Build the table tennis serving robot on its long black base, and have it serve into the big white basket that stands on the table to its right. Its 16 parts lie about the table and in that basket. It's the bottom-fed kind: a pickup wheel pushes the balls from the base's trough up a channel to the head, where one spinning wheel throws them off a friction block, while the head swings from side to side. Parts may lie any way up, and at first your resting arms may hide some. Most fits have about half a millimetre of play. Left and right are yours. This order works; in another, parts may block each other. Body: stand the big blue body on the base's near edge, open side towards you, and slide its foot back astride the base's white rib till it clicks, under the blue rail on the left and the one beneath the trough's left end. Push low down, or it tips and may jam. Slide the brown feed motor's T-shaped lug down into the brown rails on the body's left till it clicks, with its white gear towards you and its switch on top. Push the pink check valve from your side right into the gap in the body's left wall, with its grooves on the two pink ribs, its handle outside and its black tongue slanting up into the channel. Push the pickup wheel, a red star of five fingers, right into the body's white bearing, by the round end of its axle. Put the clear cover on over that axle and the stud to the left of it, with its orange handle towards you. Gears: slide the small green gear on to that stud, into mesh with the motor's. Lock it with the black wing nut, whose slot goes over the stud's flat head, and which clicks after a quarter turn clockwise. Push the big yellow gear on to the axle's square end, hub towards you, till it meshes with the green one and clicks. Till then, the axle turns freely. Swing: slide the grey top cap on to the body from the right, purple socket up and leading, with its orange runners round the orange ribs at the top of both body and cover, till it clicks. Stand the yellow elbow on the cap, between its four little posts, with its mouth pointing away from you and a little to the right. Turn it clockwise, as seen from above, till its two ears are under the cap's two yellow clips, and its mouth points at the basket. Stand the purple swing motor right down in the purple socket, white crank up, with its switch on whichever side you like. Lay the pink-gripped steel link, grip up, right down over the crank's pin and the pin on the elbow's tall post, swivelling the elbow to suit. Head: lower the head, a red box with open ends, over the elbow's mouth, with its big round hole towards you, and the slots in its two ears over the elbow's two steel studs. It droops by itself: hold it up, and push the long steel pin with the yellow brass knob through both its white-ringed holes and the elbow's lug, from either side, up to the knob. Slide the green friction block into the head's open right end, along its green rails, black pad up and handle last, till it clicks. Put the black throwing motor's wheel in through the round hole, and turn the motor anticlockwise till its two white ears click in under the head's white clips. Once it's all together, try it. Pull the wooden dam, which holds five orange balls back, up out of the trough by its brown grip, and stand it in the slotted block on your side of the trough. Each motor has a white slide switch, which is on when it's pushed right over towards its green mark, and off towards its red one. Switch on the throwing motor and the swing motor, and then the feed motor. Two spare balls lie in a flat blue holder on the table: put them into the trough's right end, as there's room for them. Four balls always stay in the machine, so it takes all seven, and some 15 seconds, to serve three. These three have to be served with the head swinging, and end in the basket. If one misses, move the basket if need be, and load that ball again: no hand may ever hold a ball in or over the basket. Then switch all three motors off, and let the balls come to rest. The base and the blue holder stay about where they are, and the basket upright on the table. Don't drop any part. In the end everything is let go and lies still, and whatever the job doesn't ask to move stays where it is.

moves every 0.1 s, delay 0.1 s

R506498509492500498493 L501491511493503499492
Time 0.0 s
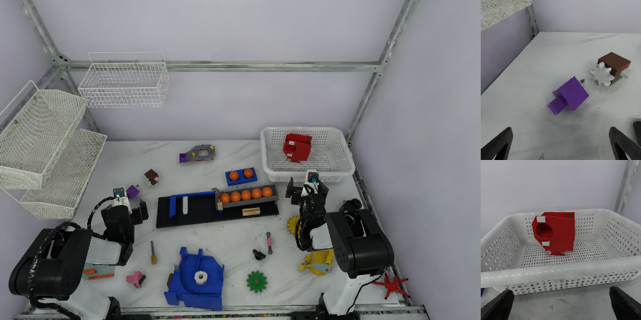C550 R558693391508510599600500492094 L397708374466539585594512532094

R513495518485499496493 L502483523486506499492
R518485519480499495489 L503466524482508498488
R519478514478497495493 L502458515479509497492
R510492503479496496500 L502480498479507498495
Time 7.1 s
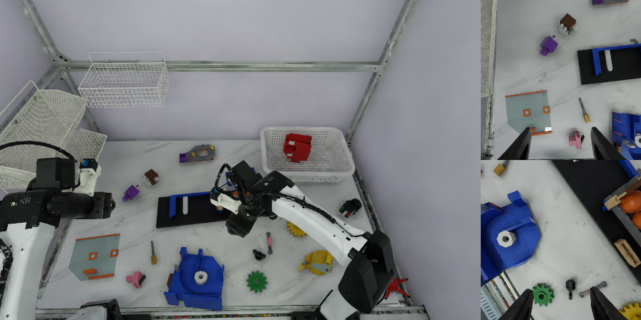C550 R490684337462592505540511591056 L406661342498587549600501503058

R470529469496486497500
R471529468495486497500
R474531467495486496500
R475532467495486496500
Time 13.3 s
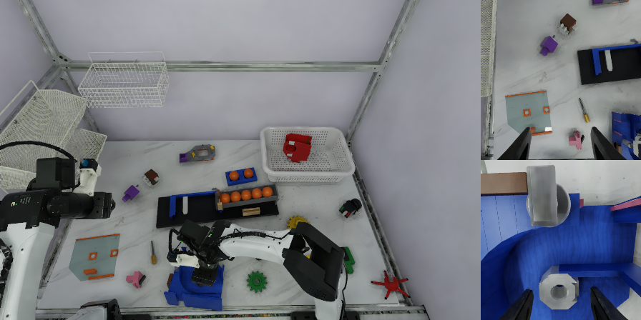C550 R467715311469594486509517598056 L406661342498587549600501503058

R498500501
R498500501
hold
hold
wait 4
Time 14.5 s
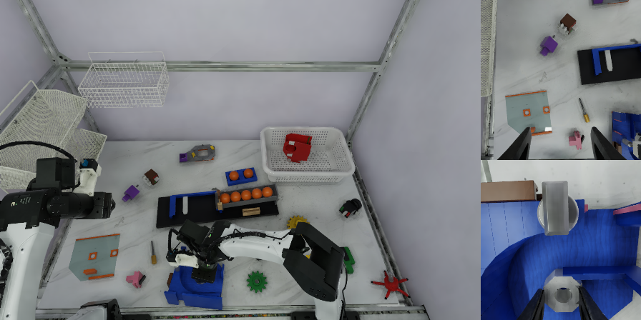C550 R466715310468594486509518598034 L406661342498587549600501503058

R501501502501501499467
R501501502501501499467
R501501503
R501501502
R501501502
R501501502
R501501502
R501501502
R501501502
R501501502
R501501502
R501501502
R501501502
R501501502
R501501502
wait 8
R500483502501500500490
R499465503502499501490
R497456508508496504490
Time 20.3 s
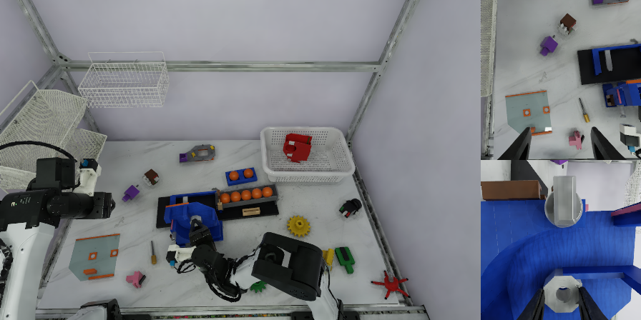C550 R460702349458520588484402514034 L406661342498587549600501503058

R496459500512500517490
R496461499511500516490
R496463500511500515490
R496462501510499514490
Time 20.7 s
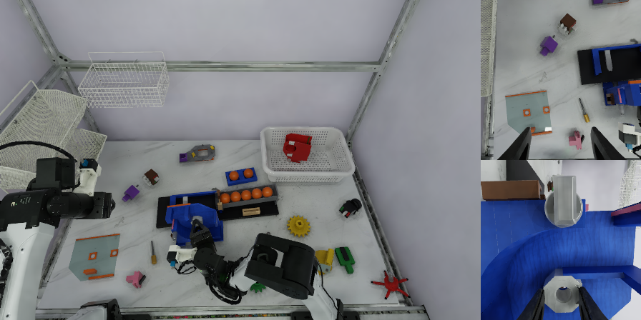C550 R460703348459515590487401510034 L406661342498587549600501503058

R496461501509499514490
R495461500508498513490
R495461500508498513490
R495461501507498513490
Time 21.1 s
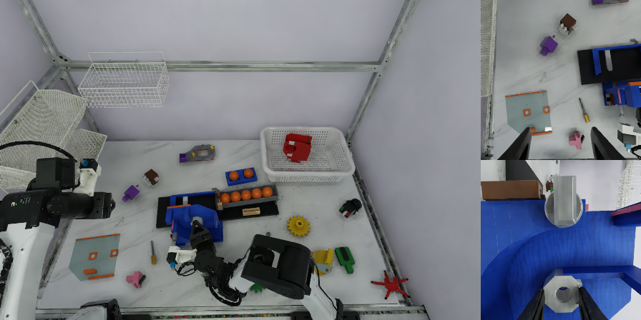C550 R460703348459514590487401509034 L406661342498587549600501503058

R495461501507498513490
R495461501507498513490
R495461501507498513490
R495461501507498513490
R495461501507498513490
R495461501507498513490
R495461501507498513490
R495462501507498513490
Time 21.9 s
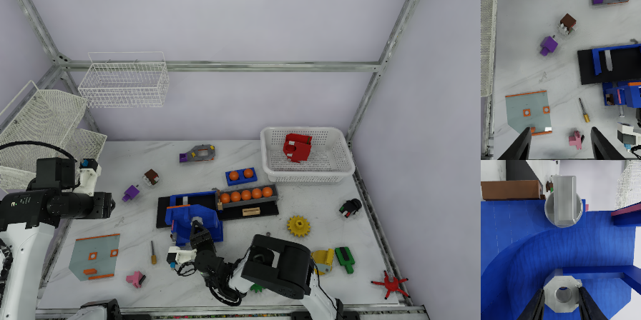C550 R460703348458513590486401508034 L406661342498587549600501503058

R496463501506499514490
R496464501506499514490
R497464501505499515490
R497464501505499515490
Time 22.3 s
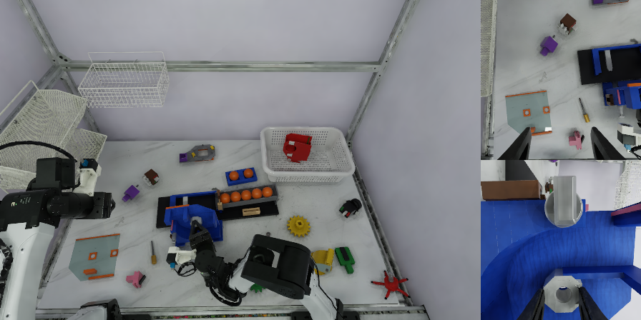C550 R460702348458513590485401507034 L406661342498587549600501503058

R497465501505500515490
R497465501505500515490
R497465501505500515490
R497465501505500515490
R497465501505499515490
R497465501505500515490
R498467501505500514490
R498470501504500512490
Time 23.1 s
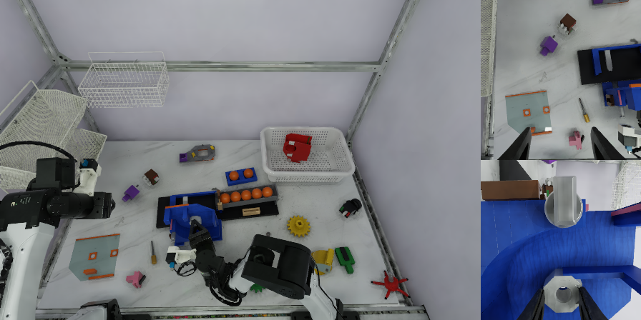C550 R459701348457511590488401506034 L406661342498587549600501503058

R498471501504500512490
R499472501504500511490
R499474501504500511490
R499477501503500510490
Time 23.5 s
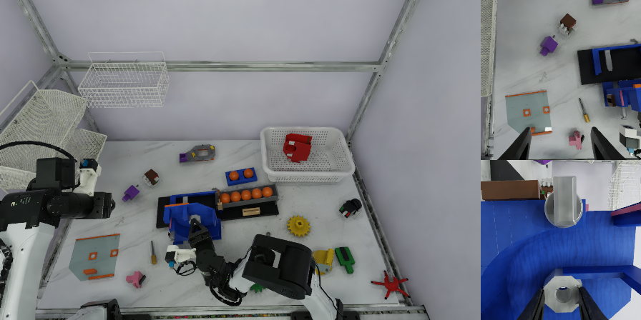C550 R459699348457509590490401506034 L406661342498587549600501503058

R499479501503500508490
R499481501503500508490
R499481501503500508490
R499481500503500508490
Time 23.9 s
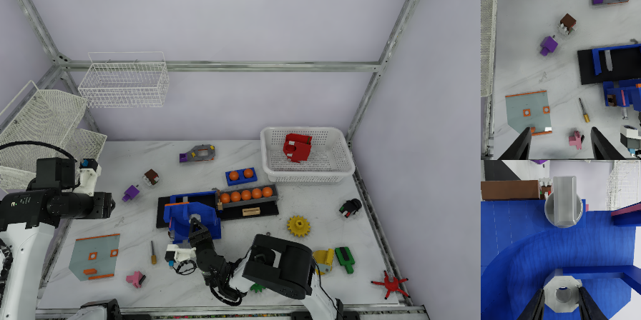C550 R459698348457508590492400505034 L406661342498587549600501503058

R498481500502500507490
R498482500502500507490
R498482500502500507490
R498483500502500507490
R498483500502500507490
R498483500502499507490
R498483500502499507490
R497483500502499507490
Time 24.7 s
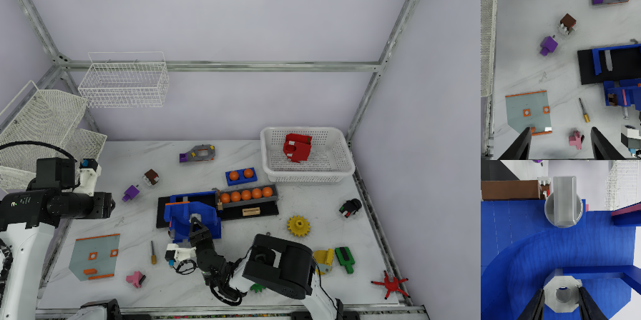C550 R460698348457508590492400505034 L406661342498587549600501503058

R497483499502499507490
R497483500502499507490
R497483499502499507490
R497483499502499507490
R497483500502499507490
R497483500502499507490
R497483499502499507490
R497483500502499507490
R497483499502499507490
R497483499502499507490
R497483500502499507490
R497483499502499507490
R497483500502499507490
R497483499502499507490
R497483499502499507490
R497483500502499507490
R497483499502499507490
R497483499502499507490
R497483500502499507490
R497483500502499507490
R497483499502499507490
R497483500502499507490
R497483499502499507490
R497483500502499507490
R497483500502499507490
R497483499502499507490
R497483499502499507490
R497483499502499507490
R497483500502499507490
R497483500502499507490
R497484499502499507490
R497485500502499506490
R497485499502499506490
R497486500502499506490
R497486500502499506490
R497486500502499506490
R497486499502499506490
R497486500502499506490
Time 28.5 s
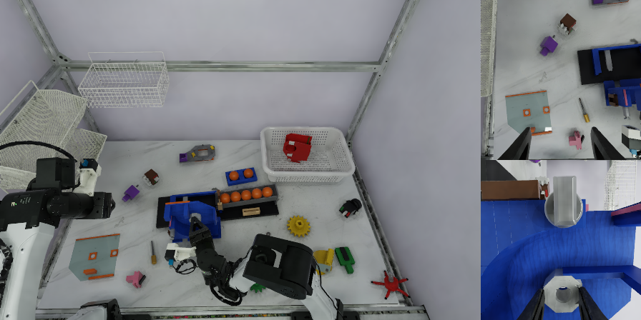C550 R460697348457507590494400504034 L406661342498587549600501503058

R498487499502499505490
R498488499501499504490
R498489499501499504490
R497490499501499504490
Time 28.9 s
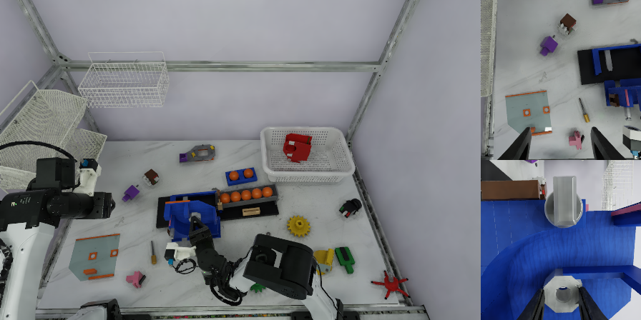C550 R460695348457505590496400504034 L406661342498587549600501503058

R498493500501499503490
R498494500501499503490
R498500500502498503490
R499507500502497503490
R499514501503496503490
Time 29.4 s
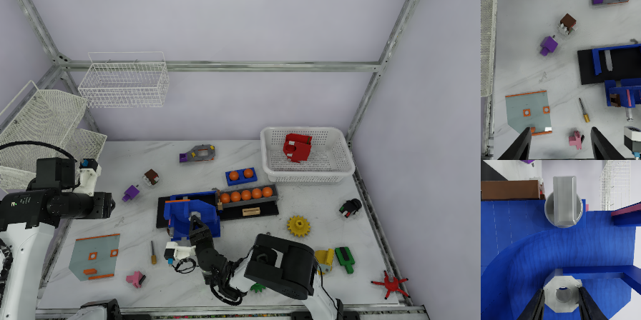C550 R460694349457504590497400503034 L406661342498587549600501503058

R500524501502496501490
R499526500501496498490
R498523501501496497490
R497516504501497499490
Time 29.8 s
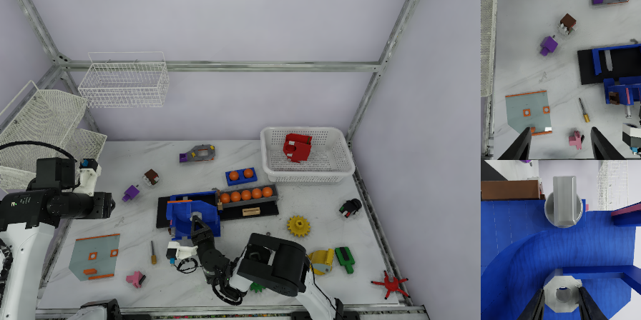C550 R460698350456502590499400501034 L406661342498587549600501503058

R497513504
R496512505
R495508506
R494505506501497501490
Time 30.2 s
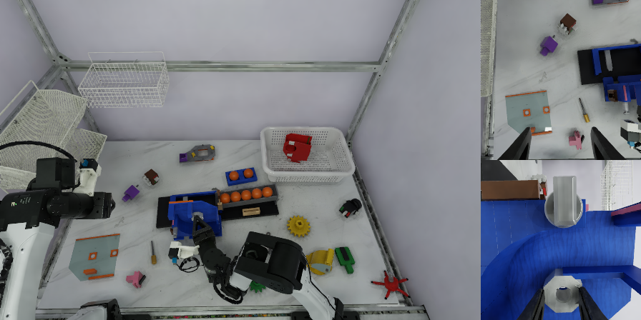C550 R461700352456502590498400501034 L406661342498587549600501503058

R493505507501497501490
R492506507501497501490
R492508506
R493508503
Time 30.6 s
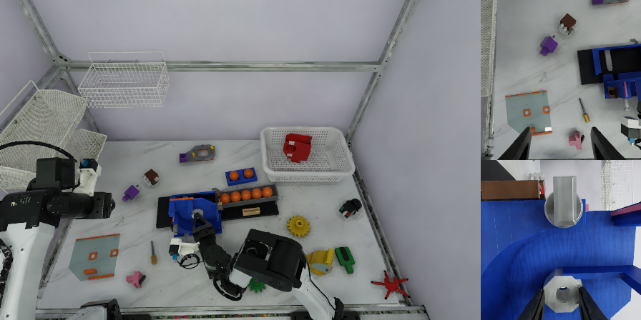C550 R460700354456501590499400501034 L406661342498587549600501503057

R494508501
R494507500
R494507499
R494507500
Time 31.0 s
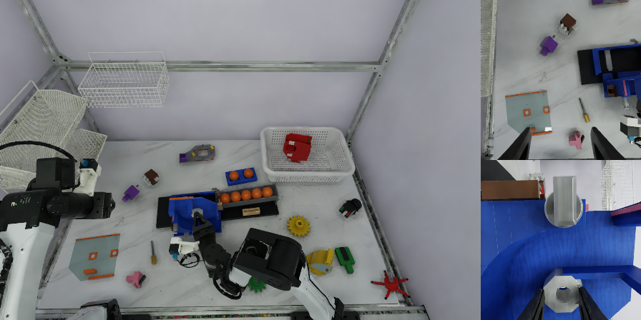C550 R460700355456501590499400501034 L406661342498587549600501503057

R494507500
R494507500
R494507500
R494507500
R495506500
R498502499
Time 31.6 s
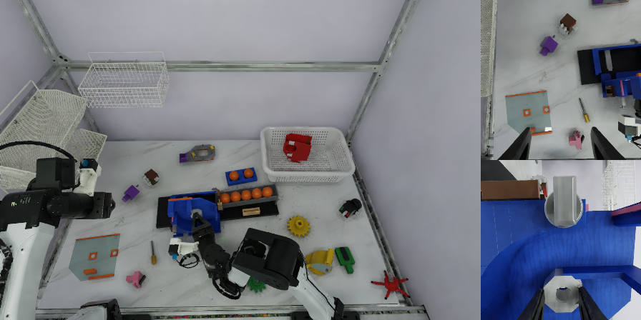C550 R459702355455502589498400501034 L406661342498587549600501503057

R499497500
R499497500
R500497500
R500497500
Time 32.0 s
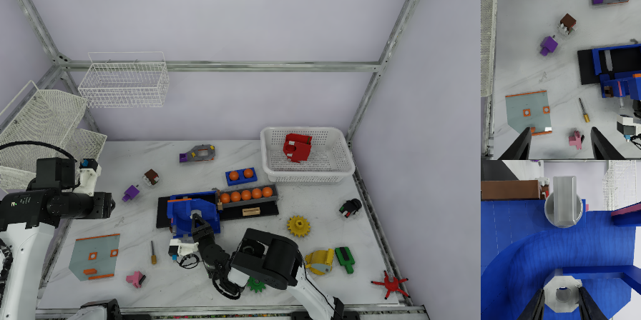C550 R459702355454502589498400501034 L406661342498587549600501503057

R500497500
R500497500
R500497500
R500497500
R500497500
R500497500
R500497500
R500497500
R500497500
R500497500
R500497500
R500497499
R501497500
R501497500
R501497499
R500497500
R501497500
R501497499
R501497499
R501497500
R501497500
R501497500
R500497499
R501497499
R500497499
R501497500
R501497500
R501497500
R501497499
R501497500
R501497500
R501497499
R500497499
R501497499
R501497500
R501497500
R501497499
R500497499
R501497499
R501497499
R500497499
R500497499
R500497499
R500497499
R500497499
R500497499
R501497499
R501497500
R501497500
R501497500
R501497500
R501497500
R501497500
R501497500
R501497500
R501497500
R501497499
R501497500
R501497500
R501497500
R501497499
R501497499
R501497500
R501497500
R501497500
R500497499
R501497500
R501497500
R501497500
R500497499
R500497499
R501497500
R501497500
R501497500
R500497500
R501497500
R501497500
R501497500
R501497500
R500497499
R500497499
R501497500
R501497500
R501497500
R501497500
R501497500
R500497499
R500497499
R501497500
R501497500
R501497500
R501497499
R501497499
R501497499
R501497500
R501497500
R501497500
R501497499
R501497499
R501497499
R501497500
R501497500
R501497500
R501497499
R500497499
R500497499
R501497500
R501497500
R501497500
R501497499
R501497499
R501497500
R501497500
R501497500
R500497499
R500497499
R500497499
R501497500
R501497500
R501497500
R500497500
R501497500
R500497500
R500497500
R500497499
R500497500
R500497500
R501497500
R500497500
R500497500
R500497500
R500497500
R500497500
R500497500
R500497500
R500497500
R500497500
R500497500
R500497500
R500497500
R500499502
R500500503
R499501505
R498501508
R498501511
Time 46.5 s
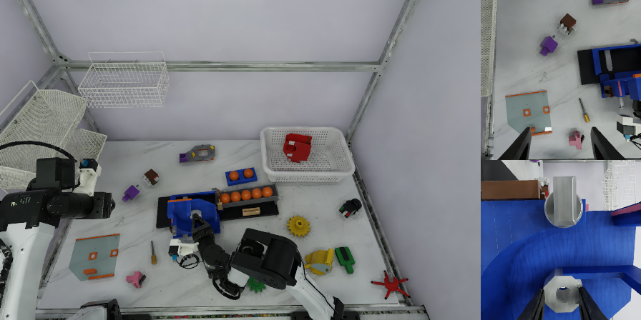C550 R459702355454501589499400501034 L406661342498587549600501503057

R497501513
R496501514
R495501513
R495501514
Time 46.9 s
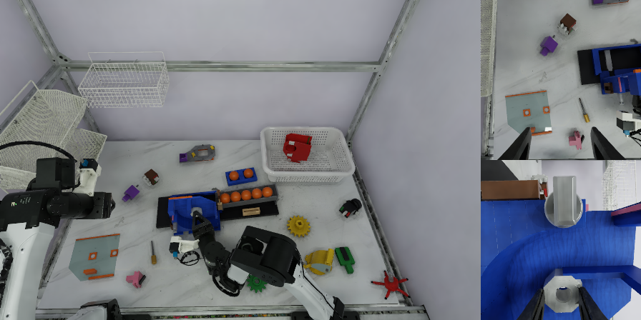C550 R459702358454500589499400500034 L406661342498587549600501503057

R496501515
R496501515
R496501516
R496501517
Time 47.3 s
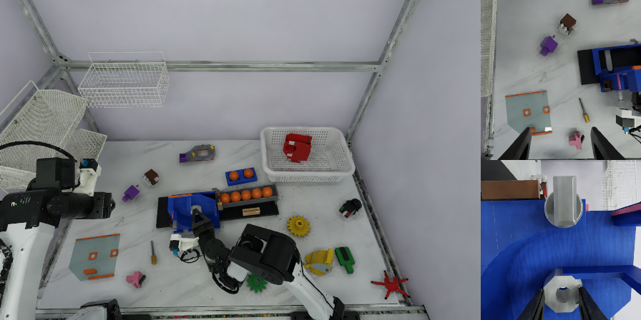C550 R458702359453500588499400499034 L406661342498587549600501503057

R495501520
R495500522
R496501520
R497501514
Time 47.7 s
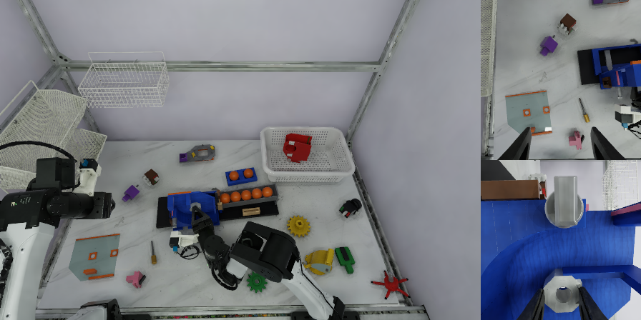C550 R458702363452499588499400499034 L406661342498587549600501503057

R497501510
R497501509
R497501509
R498501508
R498501508
R498501508
R497501508
R498501508
